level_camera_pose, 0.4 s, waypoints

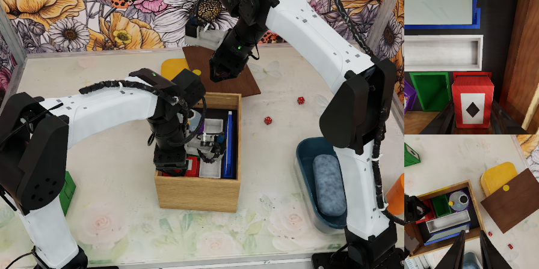R 34 584 631, -39 91 15, 36 0 93, 26. L -51 707 462, 15 99 -1, -7 0 -100, 48. Camera 813, 0 79 61, 100 0 0
R508646408461591515536500593026 L487677365515599499493500400048

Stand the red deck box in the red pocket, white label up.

L487676366516599500493502400063
